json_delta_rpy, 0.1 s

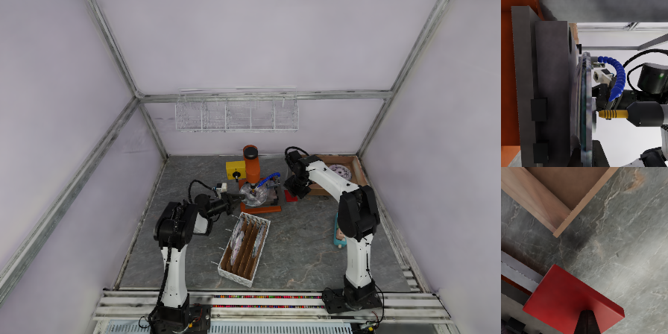R 409 -179 85, 11 5 -99, -81 -57 -12, 0. L 416 57 98, 32 -95 1, -1 1 100, 6. Camera -93 58 882, 66 -5 -75, -10 -99 -2

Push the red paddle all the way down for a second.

{"right": {"position": {"x": 0.1, "y": 0.0, "z": -2.6}}, "left": {"grip": 0.00}}
